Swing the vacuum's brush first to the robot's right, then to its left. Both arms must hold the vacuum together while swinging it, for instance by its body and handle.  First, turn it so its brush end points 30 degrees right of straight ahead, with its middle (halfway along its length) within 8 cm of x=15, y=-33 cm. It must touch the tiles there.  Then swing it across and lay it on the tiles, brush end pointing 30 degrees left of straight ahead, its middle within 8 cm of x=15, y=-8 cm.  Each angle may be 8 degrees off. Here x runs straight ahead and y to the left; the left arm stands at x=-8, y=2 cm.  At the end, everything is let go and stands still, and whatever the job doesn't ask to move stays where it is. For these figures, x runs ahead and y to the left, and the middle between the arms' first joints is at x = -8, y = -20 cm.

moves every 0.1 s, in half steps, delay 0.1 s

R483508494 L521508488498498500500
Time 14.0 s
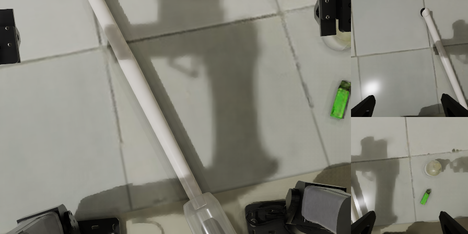C573 R563640336499589545600497507092 L435641320498589545599497510092

R465516488500498500500 L543516477496498498500
R449524484500496500500 L563524461496496498500
R446518482 L568518449498492498500
R447512484506502499500 L565514445500488498500
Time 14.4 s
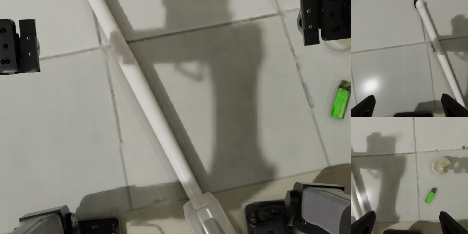C573 R556645333497591541599498512092 L443645316501591541600496507092

R469504490506506499500 L541508460502486498500
R470506495506508499500 L537514460498484498500
R465514492506506499500 L543520455496484498500
R451520486506504499500 L558526446494486497500
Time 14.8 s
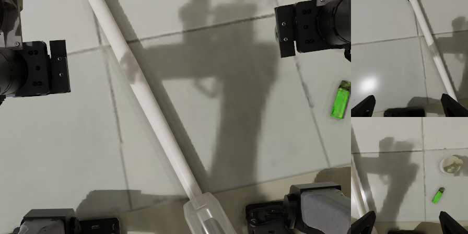C573 R549648331496592540599498515092 L453648310501591541600495508092

R467510490508506499500 L537518454496484498500
R470506495508508499500 L530518451496480498500
R466510494508508499500 L534524446494480497500
R453518491506504499500 L550532435492482499500
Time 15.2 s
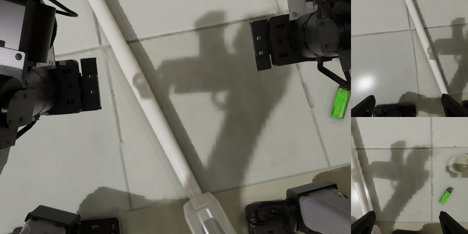C573 R541652328496592539598497517092 L463651305503592539599493509092

R466512494506506499500 L528522449492482499500
R470510497508508499500 L522524452492478499500
R464512496508506499500 L522526450492476499500
R453520491506504501500 L539534436492482501500
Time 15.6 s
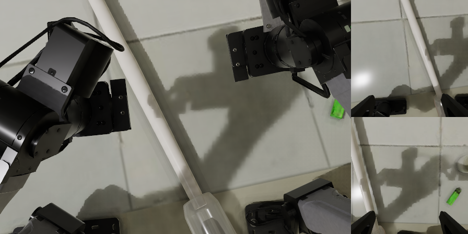C573 R533656325496592538598497520092 L473654298505593536599491511092

R468512496508506501500 L522524450494480501500
R468514498506508501500 L517524454494476501500
R462518498506506501500 L519526454494474501500
R450524494504502498500 L535534444492480503500
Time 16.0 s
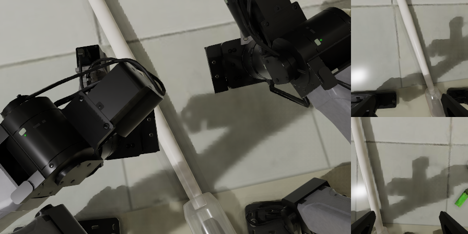C573 R526660323494592538598497522092 L482658290507594534598488513092

R466522500504504498500 L519530460493480505500
R464524502504506498500 L516530464493478505500
R460526499504504498500 L521532460494478503500
R448532496 L536536452494482503500
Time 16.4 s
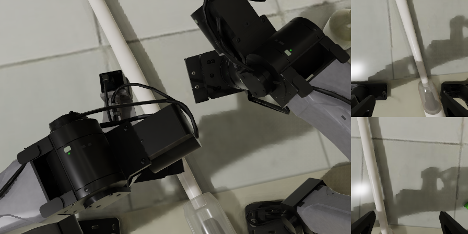C573 R518664320493592538597497525092 L490662283508595530598487517092

R464526500 L524530466496482504500
R464526502504504498500 L528530469496480502500
R460526501504502498500 L534532464494480497500
R448534498502500498500 L548538451492484497500
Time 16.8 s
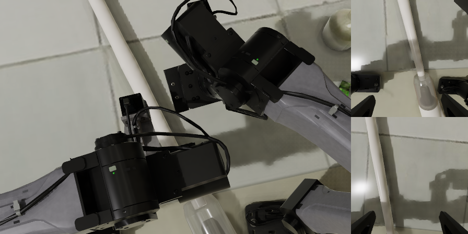C573 R511668318493593537596497527092 L497667276506596526597488522092

R462528500 L534530464494486497500
R464530502502502498500 L535532462491484495500
R460532501504500498500 L537538456489484495500
R450542498502496498500 L546546445484484496500
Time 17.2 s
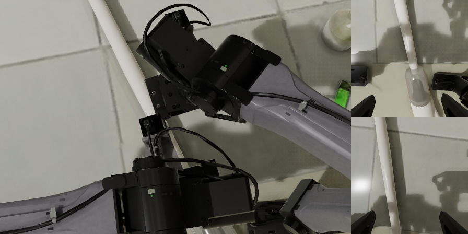C573 R503673317492593535595497530092 L505671270508597524595485526092

R462534500 L535538458488486499500
R465534504502498498500 L531538459487484494500
R467532506502496498500 L525538461485484494500
R465536504500494498500 L525542459485486494500
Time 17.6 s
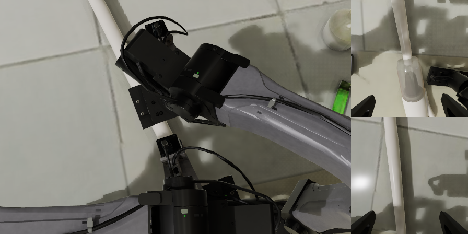C573 R497679316491594534594497534092 L512677264511598519593483532092

R470536503500494498500 L524540463484488496500
R474530501 L520534468486490496500
R480522500500496500500 L511524475488492499500
R484522500500494498500 L504524478490492499500
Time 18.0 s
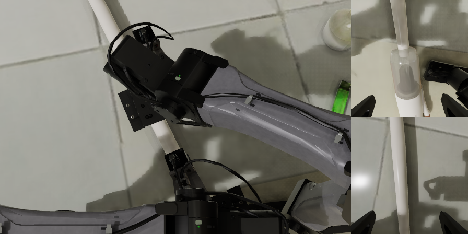C573 R492684316491594533593496536092 L517682260514598514591481537092

R488522501498494498500 L498524480490492501500
R488524501498492498500 L496528481490494501500
R488524499496492498500 L496526481490494501500
R488524499496490498500 L496524483490494501500
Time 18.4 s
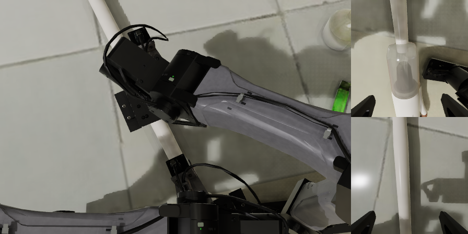C573 R491686317491594533593496538092 L518684258517598511589480541092

R490524499496490498500 L496522483490494501500
R492522497496492498500 L494518485490496503500
R496516498496494500500 L491514487492496503500
R496512498 L489510491495498506500
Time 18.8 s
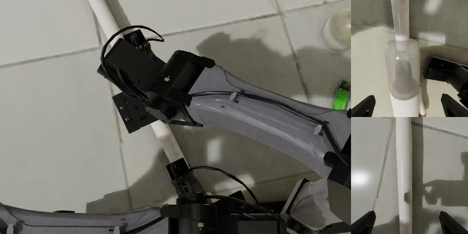C573 R489688317490594532591496541092 L519687257518598508588480543092

R498510496 L487510492495498506500
R498510496 L485508492497498506500
R498510496 L485508492497498506500
R498508496 L485508494497498508500
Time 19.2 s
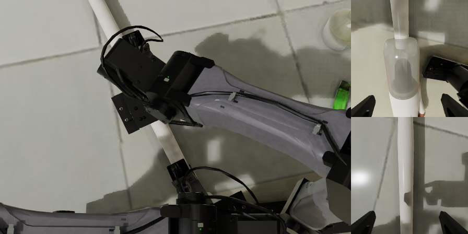C573 R489688316489594532591496541092 L520687257519598508588479544092

R500508496 L485508494497498508500
R500508496 L485508494497500508500
R500508496 L485508494497500508500
R498508496 L485508492497500508500
R500508496 L485508494497500508500
R500508496 L485508494497500508500
R500508498 L485508492497500508500
R496528500 L484528502497500508500
R494546503 L485548510497498506500
R489568507 L484568518497498508500
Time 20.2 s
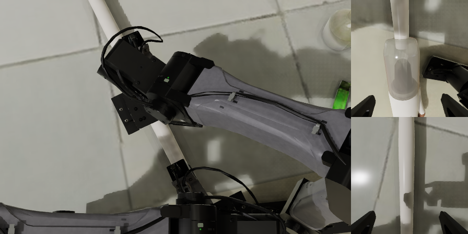C573 R489690316489594531591496542092 L520688257519598508588480544092

R487570511 L489570523497500506500
R485548512 L498552518
R484538516 L503546508
R484532520 L506542503498506500500
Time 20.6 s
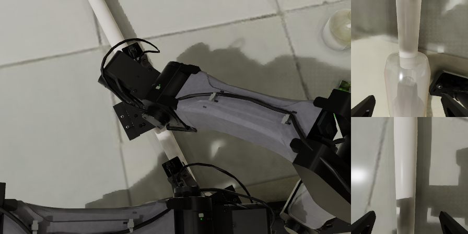C573 R488700317491595530590495543092 L518698260517598508587482546092

R488538519 L500544500498506502500
R492536515 L498540502498504504500
R495528511 L498530502
R495522509 L498526502
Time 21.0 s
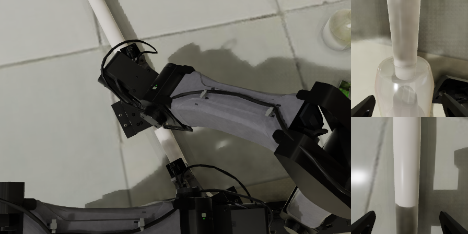C573 R486705319490595531590496542092 L520703261518598508587480545092

R495520509 L494526499498504504500
R497524508 L490526499497504506500
R499524508 L488528499497504506500
R499526508 L490526499497502506500
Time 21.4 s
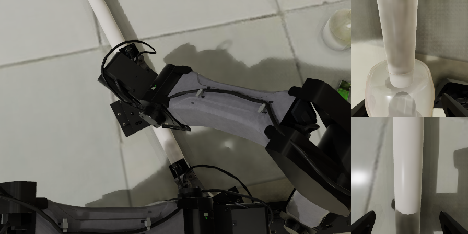C573 R485707320489594531590496542092 L521706261519598508587480545092

R499518506 L488522499497502508500
R502514504 L488516499497502508500
R502510502 L486512498497502506500
R504508502 L486510498497502506500
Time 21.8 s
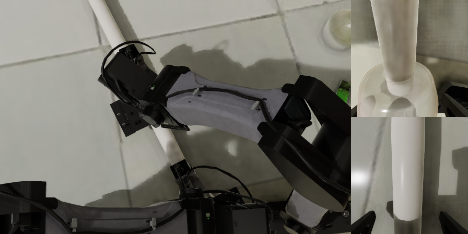C573 R485709321489594531590496542092 L521708261519598508587479545092

R504508500 L484510498497502508500
R504508500 L482508500497502508500
R504508500 L482508498497502508500
R504508500 L482508498497502508500
R504508500 L482508498497502508500
R504508500 L484508498497502508500
R504508500 L484508498497502508500
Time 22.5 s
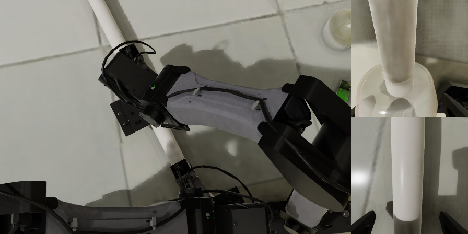C573 R485709321489594531590496542092 L521708261519598508587479545092

R502506500 L482508498497502508500
L482508498497502508500
L482508498497502508500
L484508498497502508500
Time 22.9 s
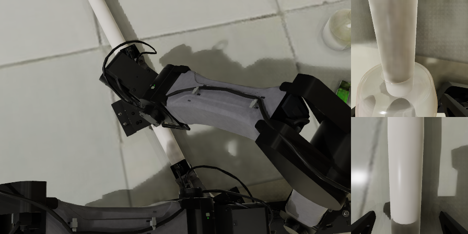C573 R485710321490595530590496543092 L521708261519598508587479545092

L484508498497502508500
L484508498497504508500
L484508498497504508500
R500500500500500500460 L484508498497502508460
R500500500500500500460 L484508498497502508460
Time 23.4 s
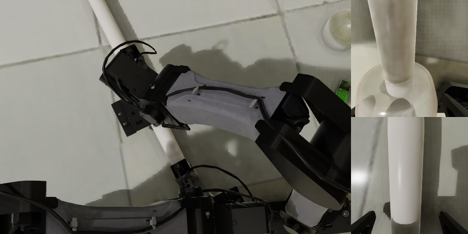C573 R485710321490595530590496543082 L521708261518598507587480545083

R500500500500500500460 L488506501499502506460
R500500500500500500460 L490506501500502504460
R500500500500500500460 L490506501500502504460
R498500500500500500469 L490506501500502504460
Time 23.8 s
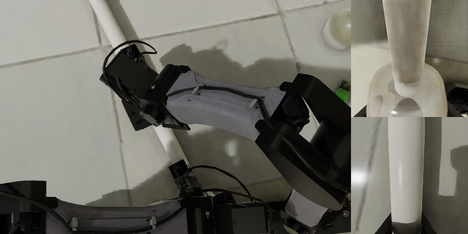C573 R486710321490595531590496542032 L520708261517598506587482545072

R498500500500498500469 L490506501
R498500498500498500469 L490506503
L490506501
L490506501
L490506501
L490506501
L490506501
L490506501
L492506501
L492506501
L494506501
L494506501
L494506501
L494506501
L494506501
L494506501
L494504501
L494506501
R500482500 L496484502
R500462500 L500464502
R518444518500508500490 L499444510500510502490
R534426536500518500490 L498426518502520502490
R559428549500528498490 L501428524502530500490
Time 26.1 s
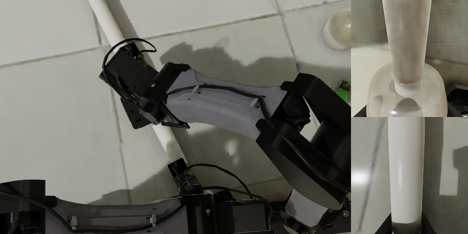C573 R485708322488594531591498542032 L519708262515599506588484545072

R582440554501536494490 L507434523500540496490
R582454543501536492490 L508444517499538494490
R586464538499538492490 L508448515499540492490
R592466537499540492490 L508450515497542492490
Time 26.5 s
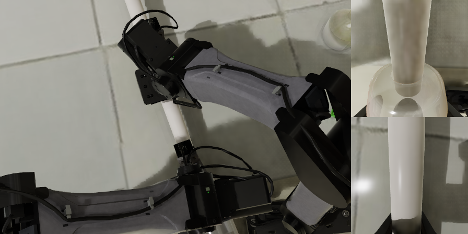C573 R493704332490594532596500529032 L518705267513599505594486532072

R585466530499536492490 L511452511497538492490
R592466526499538490490 L511452511497540492490
R598466523501540490490 L513454513497542492490
R589468516501534490490 L515454508497536492490
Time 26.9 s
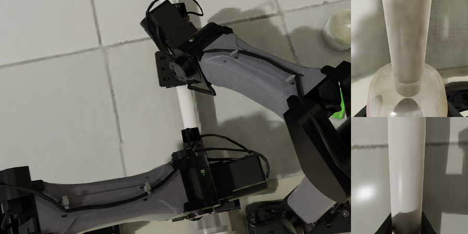C573 R503704339495595532599501513032 L517704271514599503598486516072

R595468513501538490490 L515456510497540492490
R601474511499540492490 L515460510495542493490
R588476506499534492490 L517462506495536493490
R595476501499536492490 L517462508495538493490
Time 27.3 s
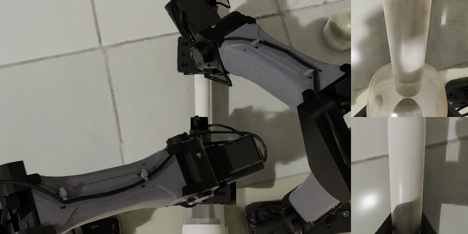C573 R514703344501595532600500495032 L516703275514599500599486498072

R599476499499540490490 L515464510495542493490
R583474495499534490490 L514464504495536493490
R590476490499536490490 L513466506495538493490
R592478484499540492490 L511468505494540495490
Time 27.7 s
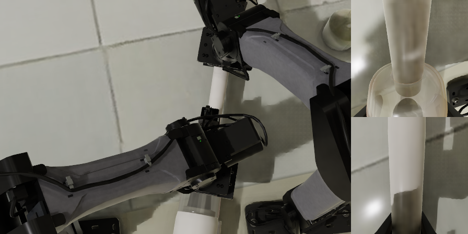C573 R525703347507595531598500479032 L516703278514599497597486482072

R582478483499534492490 L514468502494536495490
R572490482499530492490 L512482499494532495490
R561500479499526492490 L508492497494528495490
R557508478499524492490 L509500495494526495490
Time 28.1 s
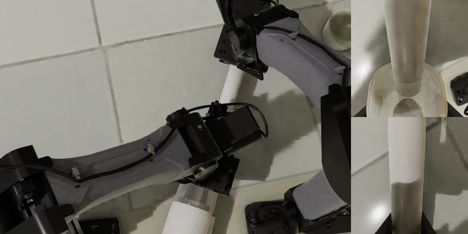C573 R535704347511595529594500465032 L516704280514599494594485468072

R542498485501518492490 L510496497496520496490
R529498493503512490490 L510500497498512496490
R521498496505508491490 L510502497498508496490
R519504496503506490490 L511508495498506496490
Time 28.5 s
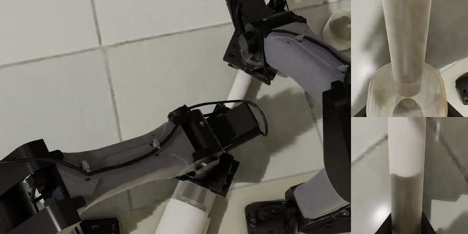C573 R540707345513596527591499458032 L516706280513599492591485462072

R519506494503506490490 L511506495498506496490
R517500496501504490490 L511500495499504494490
R515504496501504492490 L510502497499504494490
R514506500501504492490 L510506499
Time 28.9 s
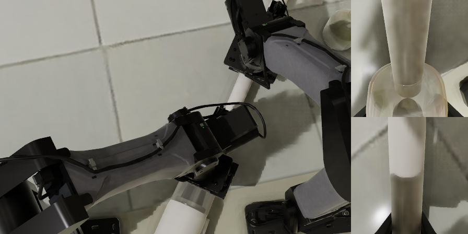C573 R541709344514595526590499457032 L516709280513599491590484460072

R514510500503502492490 L506512499
R514510500503502492490 L506514499
R512510499503502492490 L506512497
R512508499503502492490 L506512499
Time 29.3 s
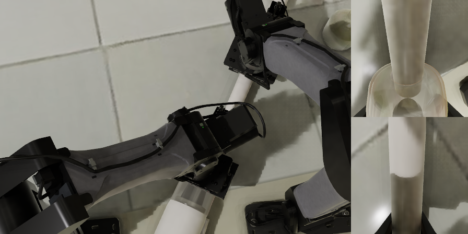C573 R541710344514595527590498457032 L516709280513599490590484460072

R512508499503502492490 L506512499
R514508500503502492490 L508512499
R514510500501502492490 L506512497
R514508500501504492490 L506512499
R512508499503502492490 L508512499
R512508499503502492490 L506512497
R514508500501504492490 L506512499
R514508500501504492490 L506512499
R514508500503502492490 L506512499
R512508499501502492490 L506512499
R512508499501502492490 L506512499
R514488500501504492490 L506492499
R512468499501502492490 L506472499
R489448509503494492490 L500452500500494498490
R464426518503486492490 L498430502502484496490
R437424527503476492490 L492428503502476496490
R421438525501472494490 L486432500500470496490
R420462515497472494490 L486444496498468496490
R421478507495472493490 L487452492498468496490
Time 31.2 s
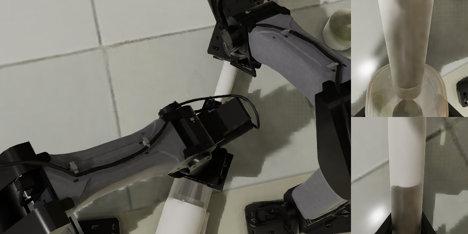C573 R530702350511594532595500469032 L513704282514599494595485472072

R419482503495472493490 L487458490499468494490
R417484503497472492490 L485462492501468494490
R417482501497472492490 L485462494503468492490
R418482499499472492490 L484462496505468493490
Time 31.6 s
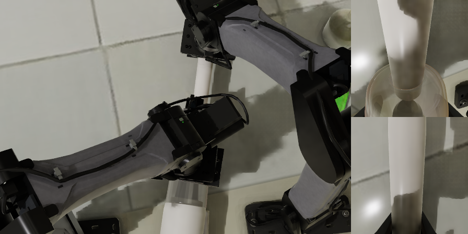C573 R514702352505595532599500486032 L510703282514599494598485489072

R418480499501474492490 L486464498505468493490
R418480497501472492490 L488464499505468494490
R418482495501472492490 L488464501507468495490
R418482493501472492490 L488464499507468493490
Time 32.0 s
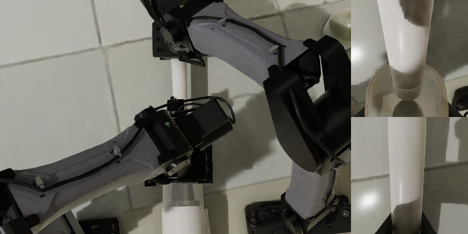C573 R499702351499595532600500503032 L507703282515599496599486506072

R419482487503474492490 L486466498507468493490
R419482485503474492490 L486466498507468495490
R421484483503474492490 L486466498507468495490
R422484479503472492490 L486464498507468495490
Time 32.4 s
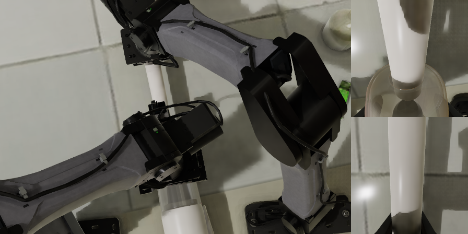C573 R484702349493595532598500521032 L503703282515599499596486523072

R420484475503474492490 L486466498507468495490
R423486473503474490490 L486466498509468495490
R423488469503472490490 L486468498509468495490
R425490465503474490490 L484470496509468495490
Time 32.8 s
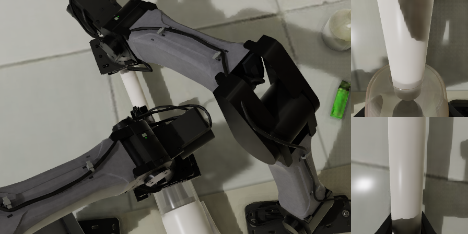C573 R469701344488595530593500538032 L500703281515599501591486539072

R430494462503474490490 L484472496509470495490
R440504465503478490490 L488484497509472495490
R453514469503482490490 L492492497508476497490
R467518474505486491490 L498496500509480495490
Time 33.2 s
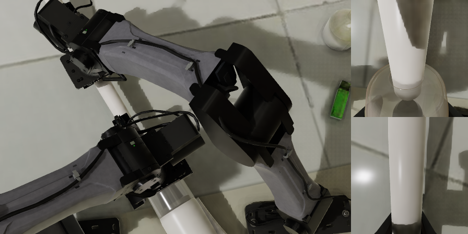C573 R456702337483595527585501552032 L496704280514599503584487553072

R479514486505490491490 L502492504511486495490
R492514497507496491490 L505494509513490495490
R500514502507498491490 L507494511513494495490
R506516505507500491490 L509496511513496495490
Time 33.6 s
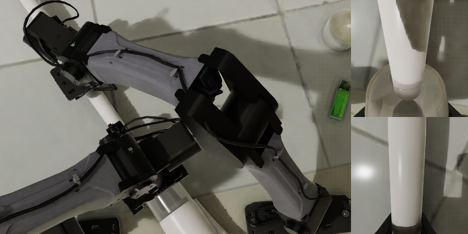C573 R451706333481595525582501557032 L495707279513599503580487559072

R511518507507502491490 L511496511513496495490
R509514507507502491490 L511496511512496497490
R507514507509502493490 L509500513512496497490
R505512509509500495490 L506504515512496499490
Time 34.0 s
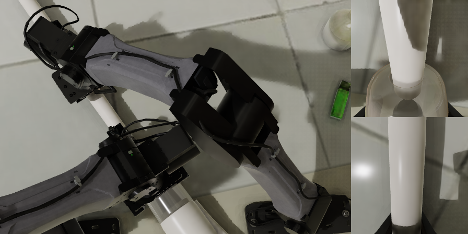C573 R451709333483595525582500557032 L495709279515599504580486559072

R505516509509500495490 L503508512510496499490
R505516509509500495490 L503510512510496501490
R505516509509500495490 L503510512510496501490
R505516509509502495490 L503510512510496501490
R505516509509502495490 L503510512510496501490
R505516509509500495490 L503510512510496501490
R505516509509500495490 L503510512510496501490
R505516509509500495490 L503510512510496501490
R505516509509502495490 L503510512510496501490
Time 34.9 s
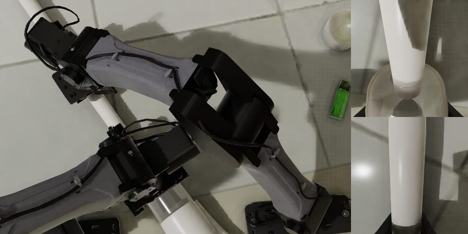C573 R451710333483595525582500557032 L495709279515599504580486559072

R505516509509502495490 L503510512510496501490
R505516509509502495490 L503510512510496501490
R505516509509502495490 L503510512510496501490
R505516509507502495490 L503510512510496501490
R505516509509500495490 L503510512510496501490
R505516509509502495490 L503510512510496501490
R504508504507500495540 L501506506510496501521
R502500502507502495540 L500500502510496501521
R502478502507502495540 L492482497510496501518
R504458502507504495523 L489456495510496499500
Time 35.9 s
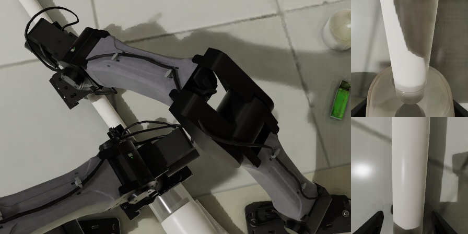C573 R451710333482595525581499559072 L495710278515599505580485558090

R511416505507506495517 L485418492508494499500
R519376506506506497506 L479390492506494501500
R544348505506508497500 L476370495504494502500
R570330502506508497500 L466368496503494506500
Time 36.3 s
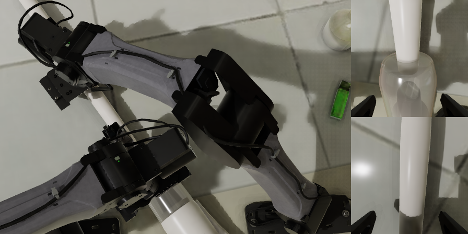C573 R450704333483595525580499560091 L495699278519598508580480557091

R564360499506508497500 L463410492501494510500
R589374500506508499500 L456424499499494510500
R613390497504508496500 L451428507499496510500
R628410490503508494500 L460426516501498506500
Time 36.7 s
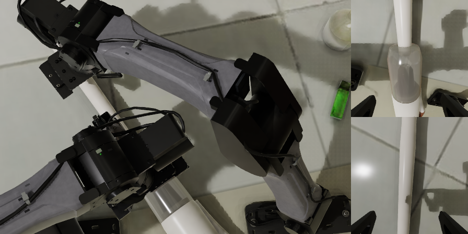C573 R457686332481594527580499560091 L492686279517598508579482559091

R624422486501508494500 L468434515
R613438483501506494500 L471448509500504504500
R584460483499506494500 L477462503
R585468481496504496500 L483464506
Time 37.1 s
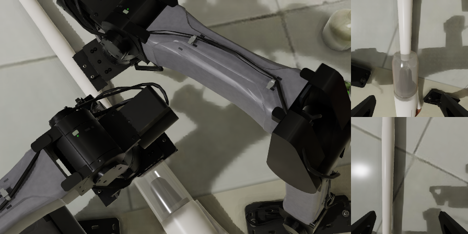C573 R474676332483594529581497559091 L488678283516598510578482560091

R587468480496504498500 L483466508
R593466478 L485464512
R583458479 L489466509
R554464482 L494470501
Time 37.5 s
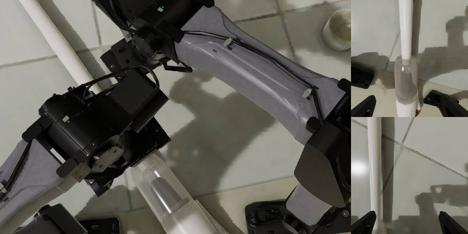C573 R485674331485595529581495559091 L486676287514599509578483560091

R547474479 L496474500
R547482479 L496474500
R551484480496506498500 L496474502
R548476481498506500500 L498474500
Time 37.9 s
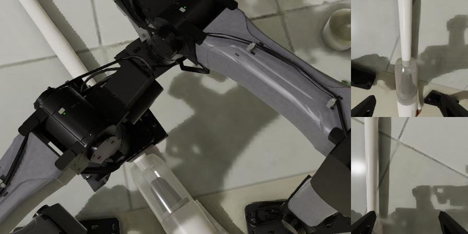C573 R491673330484595529580495560091 L485675288514599509579483559091

R542476483500506500500 L498474500
R540478482498506500500 L498476498
R538480482498506500500 L498476500
R538480482496506500500 L498476498
